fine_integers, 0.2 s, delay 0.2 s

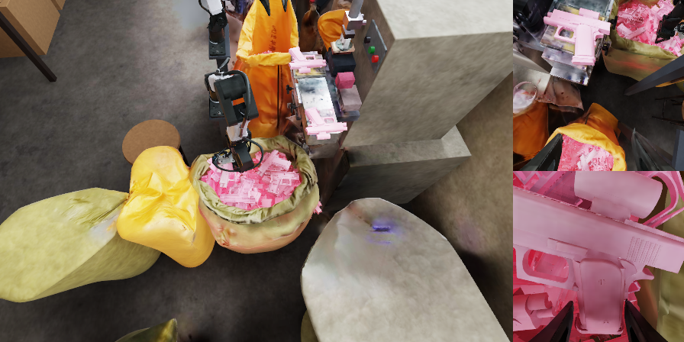R 64 -370 -270, 0 3 -100, -4 100 3, 47. L 255 103 122, 17 -59 -79, -96 -29 1, 64. Camera 91 -946 811, 3 45 -89, 100 -8 0
6426,-36982,-26970,615,-31406,-396,4691,25480,10343,12201,21326,-15784,7149,6387

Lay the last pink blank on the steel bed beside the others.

7287,-35648,-21707,1799,-31228,-1021,1856,25487,10331,12189,21326,-15782,7139,6440
